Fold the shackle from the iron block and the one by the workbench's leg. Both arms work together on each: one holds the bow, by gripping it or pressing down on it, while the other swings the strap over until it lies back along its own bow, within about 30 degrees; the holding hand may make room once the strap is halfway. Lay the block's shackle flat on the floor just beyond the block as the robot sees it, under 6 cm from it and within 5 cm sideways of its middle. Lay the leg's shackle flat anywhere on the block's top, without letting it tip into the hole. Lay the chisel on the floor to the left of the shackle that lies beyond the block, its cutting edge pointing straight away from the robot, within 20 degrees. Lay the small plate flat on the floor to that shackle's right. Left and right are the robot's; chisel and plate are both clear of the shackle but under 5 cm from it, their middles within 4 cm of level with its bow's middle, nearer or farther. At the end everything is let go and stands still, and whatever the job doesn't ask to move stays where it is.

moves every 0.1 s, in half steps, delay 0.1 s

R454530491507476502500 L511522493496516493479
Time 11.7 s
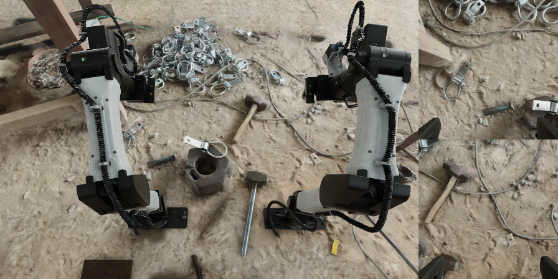C558 R578628365496588546600502505094 L445629367500586551600501498094

R410560479516452504500 L524544488493534487479
R369576471527430508500 L536564481491548480468
R356558478542418512500 L546564478496556474478
R354546493549414515500 L551554481504558468468
R352548500549412517500 L553546483510558465479
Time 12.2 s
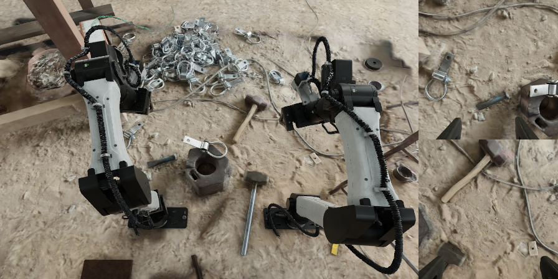C558 R558648356475586545591505541094 L449643363520591537597488478042

R349550498546410519500 L556544484515556459468
R349548496547410521500 L560546483516554455478
R348542493543408524500 L562554483519550444479
R345542491538408528500 L564556484521546435490
R354534491532416527500 L561558487519538429500
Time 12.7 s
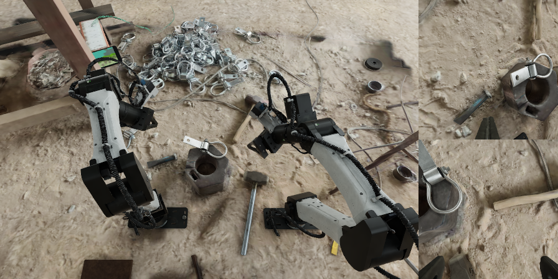C558 R533666350445576533555504583094 L456657357553580528580464453000

R364536491525422525500 L559552489519530429500
R391520492522438523500 L550530494520520439500
R412508495520450522500 L541512498520510448500
R442492498517468518500 L528492503520504464500
R462486497512478516500 L517486504514500474500
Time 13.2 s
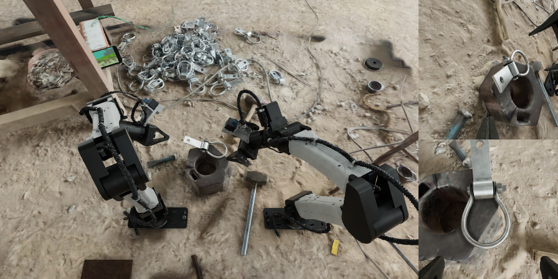C558 R515676349430570515523502597094 L463668355578559523559444442000

R476484496509486512500 L514482505510500481500
R484488494505488511500 L511484501506498484500
R486490493504490509500 L510486500502498485500
R485492491502490508500 L510486500500496485500
R488494493502492508500 L510486498499496486500
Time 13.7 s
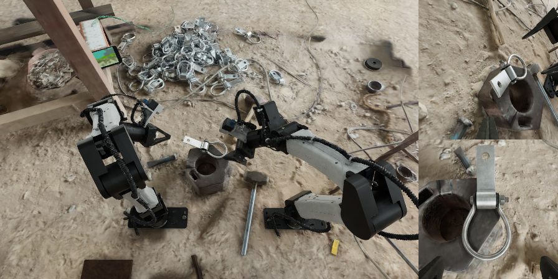C558 R514675350428568516521499598094 L463668355579556525557446438000

R487494491502492508500 L510486498499496486500
R487494491502492508500 L510486498499496486500
R487494491502492508500 L510486498499496486500
R487492491502492508500 L510486498499496486500
R487492491502492508500 L510486498499496486500
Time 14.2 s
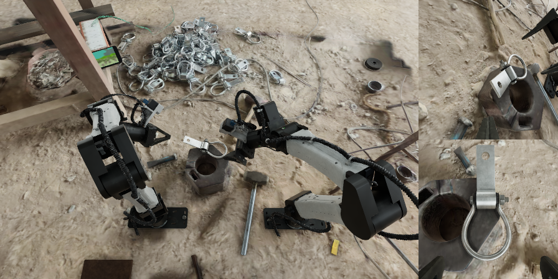C558 R514675350428568516521499598094 L463668355579556525557446438000

R487492491502492508500 L510486498499496486500
R487492491502492508500 L509488496499498486500
R487492491502492508500 L509492494497498488500
R487492491502492508500 L506494492494500491500
R487492491502492508500 L506496492494500493500
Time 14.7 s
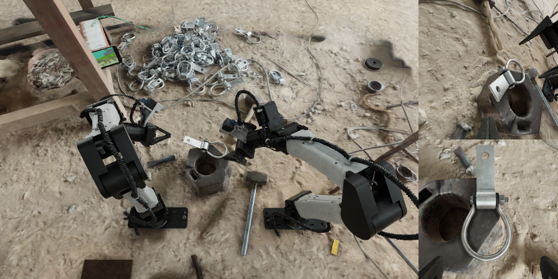C558 R514675349428568516520499598094 L464666356581552527556446438000

R490492492501492506500 L506496492493500496500
R493492496501494504500 L506496490493500496500
R495494497 L506496490493500496500
R496494499 L506496490493500496500
R498496500 L506496490493500496500
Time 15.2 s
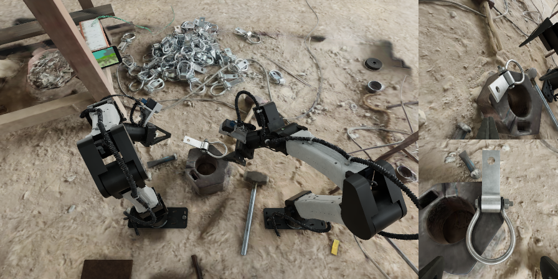C558 R513675348426566514518500598094 L464666356581552527556445438000

R498496500 L506496490493500496500
R498496500 L504496493493500496500
R498496500 L504496493
R498496500 L503498497
R498496500
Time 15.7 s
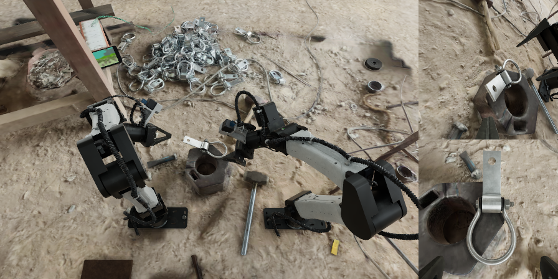C558 R513675348426566513518500598094 L464666355582551526555443439000

R498496500
R498496500
R484504504499500502500
R471512507
R462522512494502501500
R463528515492506502500
R476528518494508501500
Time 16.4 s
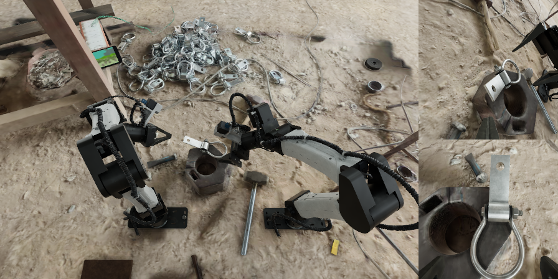C558 R507677348425566509513502599094 L465666355582551526555442439000

R488526519498510500500
R498530517500510500500
R503536512500510498500
R504532509499508496500
R504520509499508496500
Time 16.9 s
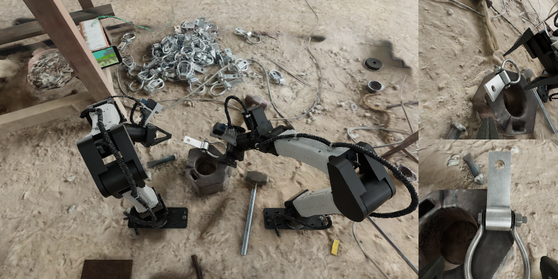C558 R505681349424564509514503599094 L465666355582551526555442439000

R505512511499508496479
R506512509499508496479
R506514509499508496489
R506514507497508497500
R508514506497508495500
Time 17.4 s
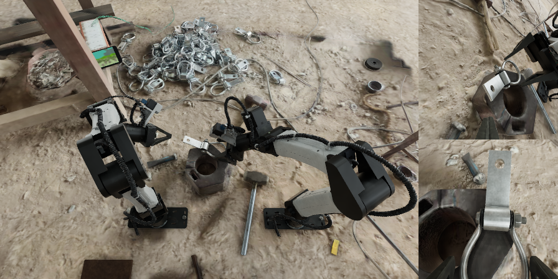C558 R505681349423564510514502599073 L465666355582551526555442440000

R507516504497508495500
R507516504497508495460
R507516504497508495460
R509516504495508495460
R509516504495508495460
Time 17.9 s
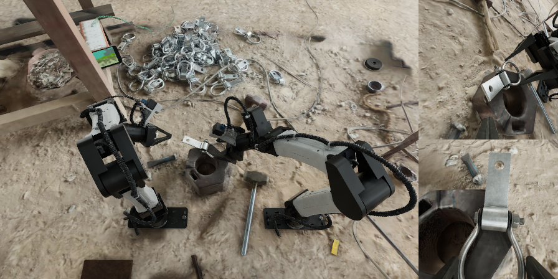C558 R505681350423564510514501599066 L465666355582551526555442440000

R507516504497508495460
R509516504497508495490
R509516504497506495490
R509498504497506495490
R509480504497506495490
R510464506497506495490
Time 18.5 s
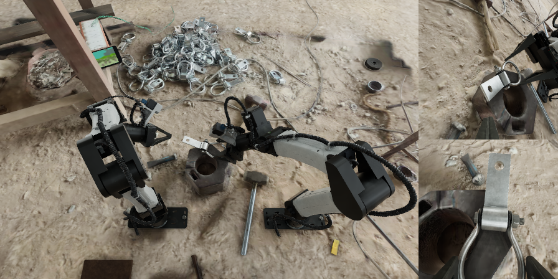C558 R505681350424564510514502599066 L465666355582551526555442440000

R512446507497506497490
R516434513500504502490
R515422519506502507490
R512422522509502510490
R507426519509498512490
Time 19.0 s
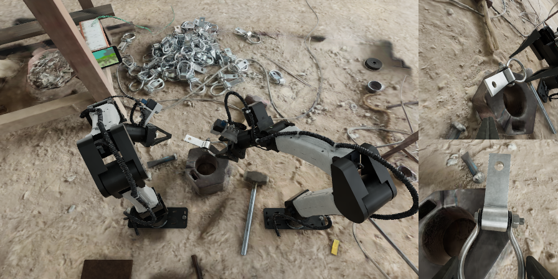C558 R507677350426567509517505598066 L465666355582551526555442440000

R502438510509496510490
R500444508509496510490
R498450507509496510490
R496448509509498510490
R497448511511498512490
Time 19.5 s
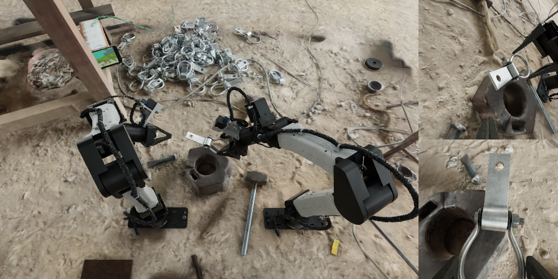C558 R508675350426567508517506598066 L465666355582551526555442440000

R497448511511498512490
R495448512511498512490
R495448512511498512490
R497448513511498512490
R495446514511498512490
R495448512511498512490
R495448512511498512490
R495448512511498512490
R495448512511498512490
R495448512511498512490
R497452511511498510490
R498468507508498506490
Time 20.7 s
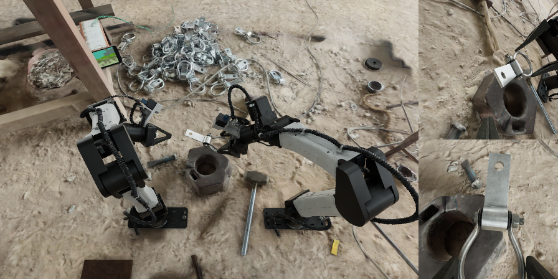C558 R507670352424564511516503599066 L465666355582551526555442440000

R500490502
hold
R502504500
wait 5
R500502500 L527510510500504500500
R500500500 L557520521500508498500
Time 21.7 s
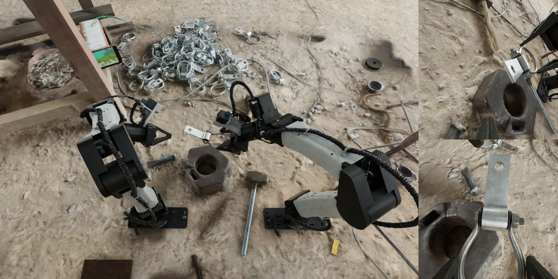C558 R507669352423563511515502599066 L465666355582551525555441440000

L580528532501512498500
L586536538503510497500
L566510535506504499500
L551480533508500500500
L536452522510496500500
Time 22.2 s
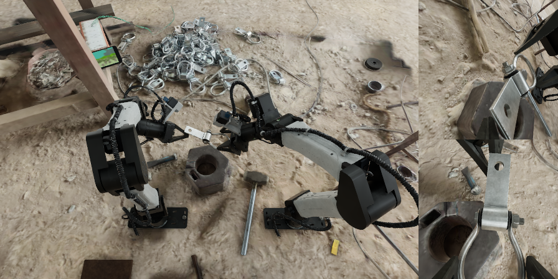C558 R507669352423563511515502599066 L480669359585551514547437438000

L534430514512496499500
L543424508516496500500
L550428502514496499500
L561446497512496499500
L565460498512496499500
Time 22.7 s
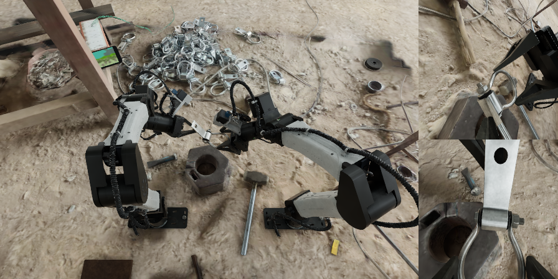C558 R507668352423563511515502599066 L490659357585550514547437438000

L568484500513494501500
L566508500511492501500
L555528507511490501500
L547536515513488503500
L534538520517488502500
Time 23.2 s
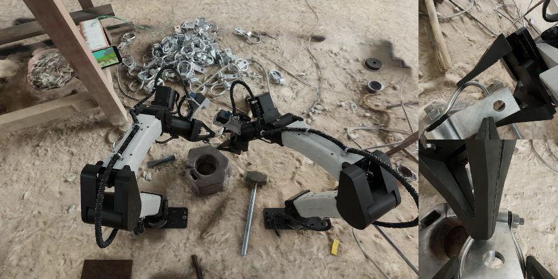C558 R507668352423563511515502599066 L503660351586551510545435439000

L526534522521488501500
L513516528523490501500
L507500529525492500500
L503490530527492500500
L502492526525494500500
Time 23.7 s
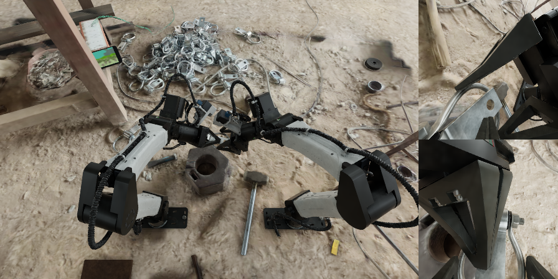C558 R507668352423563511515502599066 L506666351585552512548435441000

L469468526523496501500
L435444529521496501500
L404428522519494501514
L396424503513496501506
R479510538 L413468481487480507506
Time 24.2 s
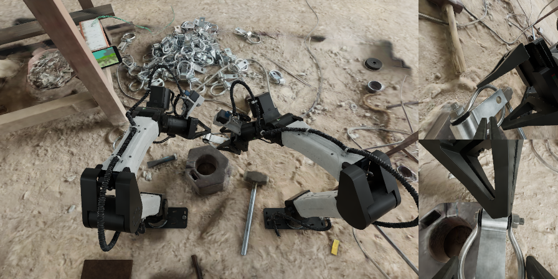C558 R507668352423563511515502599066 L493656357583551523553440441008

R460520578 L431504470468464512500
R443530609 L445524470456448513511
R435530621507500504490 L441528480453436518508
R443540593513486509490 L434536490449424517512
R451554568513470511490 L431544495446418515508
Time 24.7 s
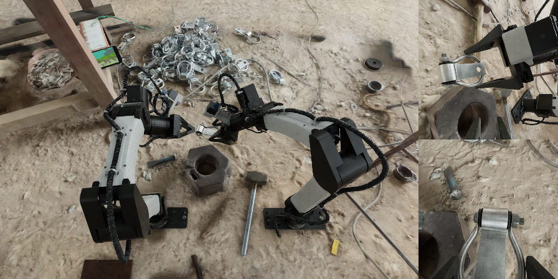C558 R498677368425565507515506599066 L482655353573561531568431475019

R463562532512462514490 L427546498446414515512
R472562513510460514490 L425546498450410513508
R482544502510464514490 L421546499451408512511
R484526500508470515490 L421548499453406510507
R488506501507480513490 L421550499455406509511
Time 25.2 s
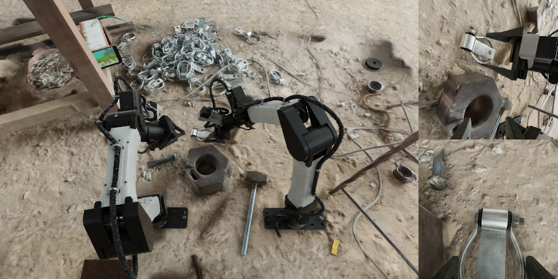C558 R494692372423563494495504600066 L471661352552576538569436534037

R492496500505486511490 L423552498455406509508
R496494499502492510490 L427558496455406509510
R498496500500494508490 L431562495453406512506
R500498498498496507490 L436568493452406514500
R500500498497496505490 L443572494450406515500
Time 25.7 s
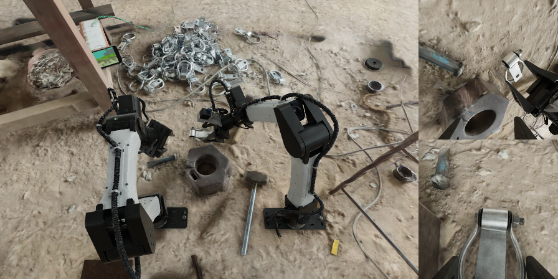C558 R493691373421561492490500600066 L461669350532589534538456581050

R500500498497496505490 L449578492449408519500
R500500498495498505490 L451580492451410525500
R500500498495498505490 L452576491456416530500
R500500498495498505490 L453572493461420534500
R500500498495498505490 L455558495471434534500
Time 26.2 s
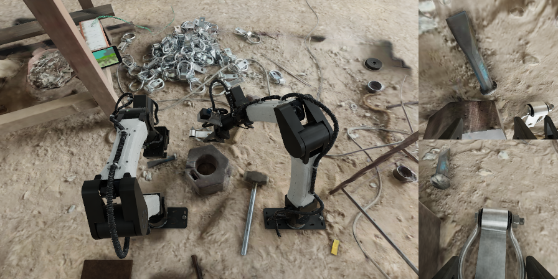C558 R493691373421561492490500599066 L458682348514599510496491600050

R500500498495498505490 L458548498480446534500
R500500498495498505490 L463530501491464529500
L468520504498478523500
L472512505503486520500
L475510506504492517500
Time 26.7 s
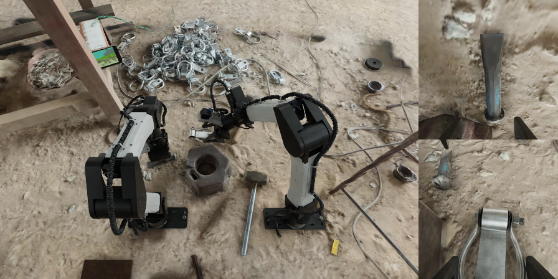C558 R493692372420560490489502599066 L455687347504600500476501597050

L477510506506496515500
L479510505506498515500
L479510505506498515500
L479510505506498515500
L479510505506498515500
L479510505505498513500
L479510505505498513500
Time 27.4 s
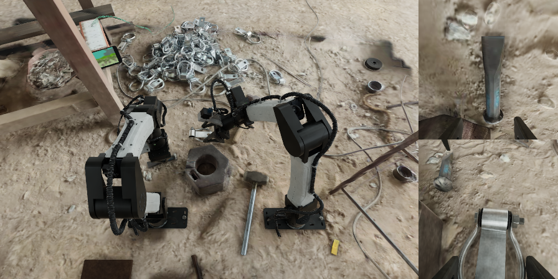C558 R493691372420559490489501599066 L455687347503600499474501597050

L481508507505500513500
L484506508505500513500
L484508508505500511500
L485506508505500511500
L485506508507498511500
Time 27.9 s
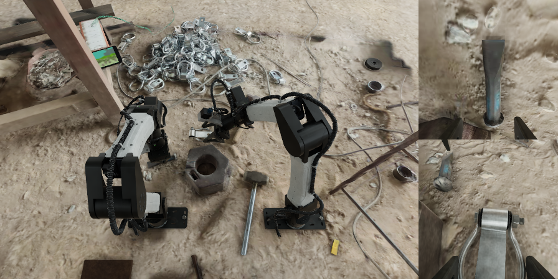C558 R493691372420559490489501599066 L454687346502600499474501597050

L485506508507498511500
L485508508505500511500
L485506508505500511500
L485506508505500511500
L485506508506500509500
L485506508506500509500
L485506508506500509500
L485506508506500509500
L485506508506500509500
L487504505504500509500
